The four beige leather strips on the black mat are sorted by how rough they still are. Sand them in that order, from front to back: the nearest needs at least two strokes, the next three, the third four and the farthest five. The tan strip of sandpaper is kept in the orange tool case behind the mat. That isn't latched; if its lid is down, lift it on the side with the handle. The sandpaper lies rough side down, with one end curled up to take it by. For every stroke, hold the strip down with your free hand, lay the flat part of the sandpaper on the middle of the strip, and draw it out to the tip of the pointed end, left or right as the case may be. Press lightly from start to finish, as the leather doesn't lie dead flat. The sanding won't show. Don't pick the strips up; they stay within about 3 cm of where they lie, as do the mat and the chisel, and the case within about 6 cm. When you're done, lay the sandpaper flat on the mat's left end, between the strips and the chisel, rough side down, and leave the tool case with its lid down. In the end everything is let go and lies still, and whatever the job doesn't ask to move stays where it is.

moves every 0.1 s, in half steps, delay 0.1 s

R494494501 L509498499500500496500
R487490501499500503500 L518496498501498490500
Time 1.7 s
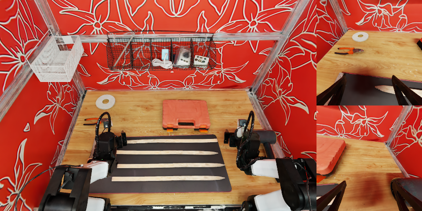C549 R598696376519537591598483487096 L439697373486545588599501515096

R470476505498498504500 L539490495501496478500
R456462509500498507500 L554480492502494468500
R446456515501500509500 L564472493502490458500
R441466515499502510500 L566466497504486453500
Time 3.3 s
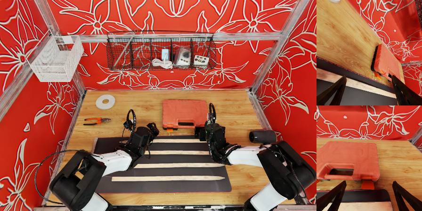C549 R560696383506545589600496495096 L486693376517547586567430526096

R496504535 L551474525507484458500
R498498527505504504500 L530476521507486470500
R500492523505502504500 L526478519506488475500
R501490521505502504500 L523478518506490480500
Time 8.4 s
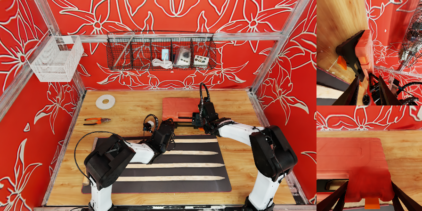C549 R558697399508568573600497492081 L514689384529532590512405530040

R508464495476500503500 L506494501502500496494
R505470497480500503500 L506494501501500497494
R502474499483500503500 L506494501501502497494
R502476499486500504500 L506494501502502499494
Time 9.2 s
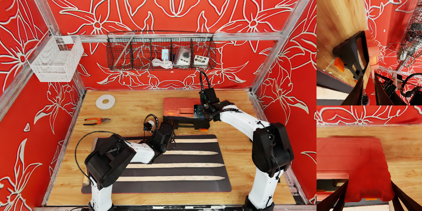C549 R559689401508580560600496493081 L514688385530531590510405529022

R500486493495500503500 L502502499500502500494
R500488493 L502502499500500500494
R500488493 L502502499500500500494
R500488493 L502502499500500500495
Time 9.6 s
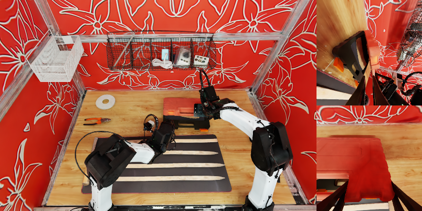C549 R559689401507581558600496493081 L515688385530531590510405529014

R500488496 L500502500500500500495
R500488496 L500500500500500500495
R499488498 L500500500500500500495
R500488500
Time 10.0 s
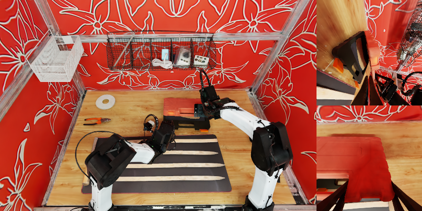C549 R559689400507582556600496493081 L515688385530530590510405529002

R498488501
R498488501
R498488501
R498490501
R498490501
R498490501
R498490501
R499490503
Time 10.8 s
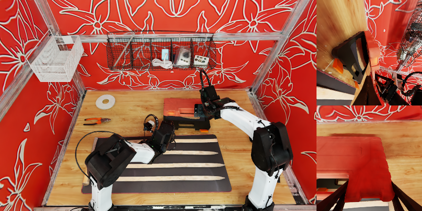C549 R559689399507583556600496493081 L515688385530530590510405529000

R498492504
R499492506
R497494507
R497494507
R499494506
R497494507
R499494506
R499496506
R498496504
R498498504
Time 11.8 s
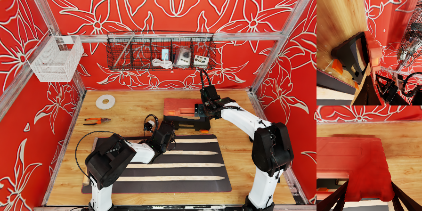C549 R559688399507583556600496493081 L515688385530530590510405529000

R498500504
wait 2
L501504506
L501510513
L504520533
L506526548
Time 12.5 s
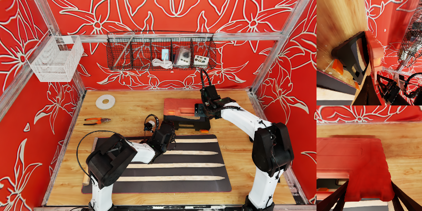C549 R559688400507582556600496493081 L515689385530531590510405529000

L506528562
L503530569
L505520568
L505512565
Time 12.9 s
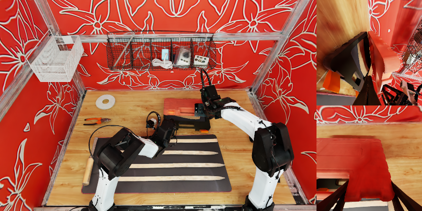C549 R559688400507582557600497493081 L517696395530532590510405530000

L503500550
L500494538
R499504498498502501516 L498498520
R499504498498502501516 L495504510
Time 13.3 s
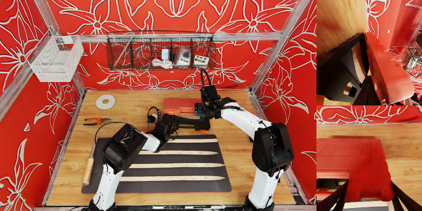C549 R559687400507581558600497493083 L518695402531529591508404528000

R501506494497502499510 L493510504497502507500
R507516484491500496500 L492508505
R507520481488500496500 L493504507
R507520481488500496500 L491500508
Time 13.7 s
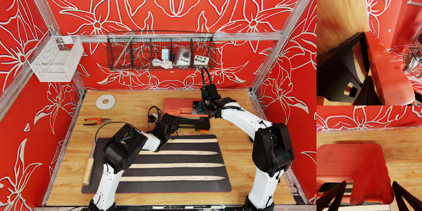C549 R558685402505579561600500492096 L519696402532531590509405529000

R506518482490500495500 L493500507
R504514488491500496500 L494498506
R503502489493500497500 L496496505
R503490489 L498496504
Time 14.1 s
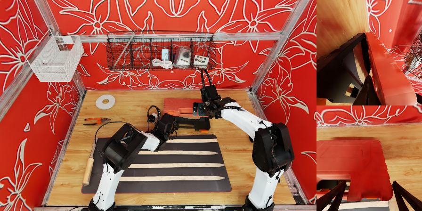C549 R559687400507582557600498492096 L518697403532532589511405530000

R498466482 L498496504
R498442478 L498496504
R506426472 L499488506
R513422471507500500500 L501480509499498498500
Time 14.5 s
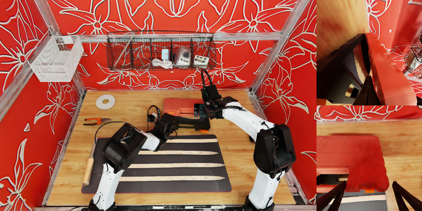C549 R560685397508583555600496492096 L518697403531532590511405530000

R532442473 L501460521497496499500
R547462478 L502440529496496500500
R549484484 L505424539493494500500
R545502486 L505414542491494501500
